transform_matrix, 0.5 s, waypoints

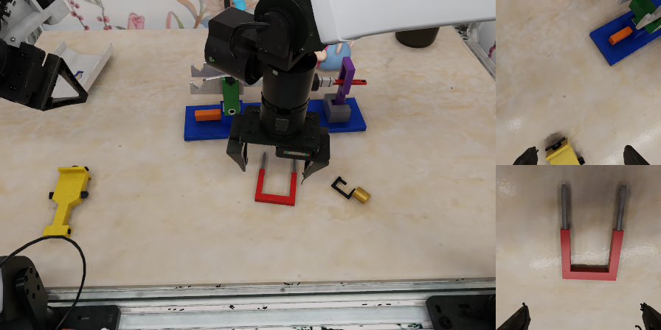R 213 -11 81, 3 3 -100, -16 -99 -3, 89. L 274 288 185, 50 -32 -81, -48 -88 6, 64. Camera -111 36 481, 63 -1 -77, -2 -100 -1
right matrix: 0.987 -0.156 0.029 0.213 -0.157 -0.987 0.030 -0.011 0.024 -0.034 -0.999 0.081; gripper: 0.089
left matrix: 0.725 -0.478 0.496 0.274 -0.357 -0.876 -0.323 0.288 0.589 0.057 -0.806 0.185; gripper: 0.064

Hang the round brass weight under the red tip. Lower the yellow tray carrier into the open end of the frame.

right matrix: 0.977 0.188 -0.100 0.211 0.176 -0.978 -0.112 -0.065 -0.119 0.092 -0.989 0.101
left matrix: 0.950 -0.253 0.182 0.270 -0.232 -0.964 -0.128 0.307 0.208 0.079 -0.975 0.150
